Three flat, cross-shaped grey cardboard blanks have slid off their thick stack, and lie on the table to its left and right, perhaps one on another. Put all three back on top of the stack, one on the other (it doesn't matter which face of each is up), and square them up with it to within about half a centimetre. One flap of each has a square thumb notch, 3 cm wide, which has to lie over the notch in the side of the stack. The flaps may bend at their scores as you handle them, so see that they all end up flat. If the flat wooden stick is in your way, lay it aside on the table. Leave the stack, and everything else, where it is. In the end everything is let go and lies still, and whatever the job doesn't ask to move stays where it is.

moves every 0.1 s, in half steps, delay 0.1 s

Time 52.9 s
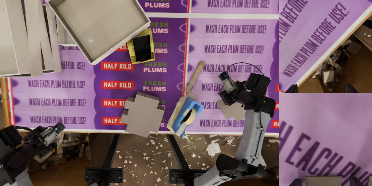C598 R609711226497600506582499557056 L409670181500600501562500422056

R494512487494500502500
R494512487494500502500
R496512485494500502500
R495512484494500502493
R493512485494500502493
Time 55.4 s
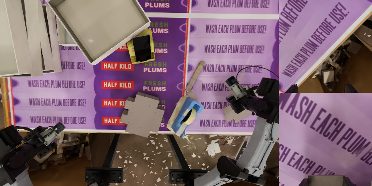C598 R608693221496600502582502557039 L409670181500600501562500422056

R505464506510500497490
R502470506509500498490
R500480503
R500492503
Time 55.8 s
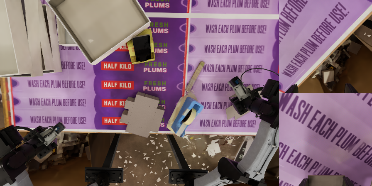C598 R609688222497600507582498557039 L409670181500600501562500422056

hold
hold
hold
R501468502509488495490
R501432502518474491490
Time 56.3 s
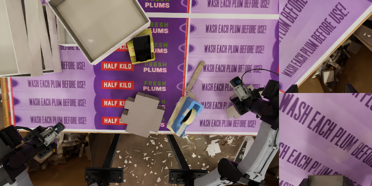C598 R609687222497600508582498557039 L409670181500600501562500422056

R492406496524466491490
R483402488525464493490
R465418479518466501490
R450436471512466506490
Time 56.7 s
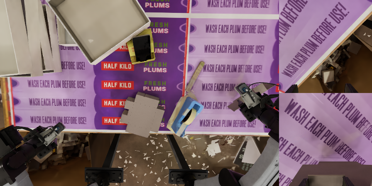C598 R608669222501597525572482567039 L409670181500600501562500422056

R431446463509470511490
R412448455507472515490
R400440450508474517490
R386436451510474515490
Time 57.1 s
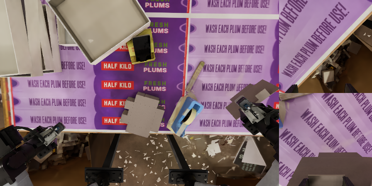C598 R601656217495594534564477574039 L409670181500600501562500422056

R379440449509476514490
R379446446509478514490
R392466449503480513490
R405482456499484514490
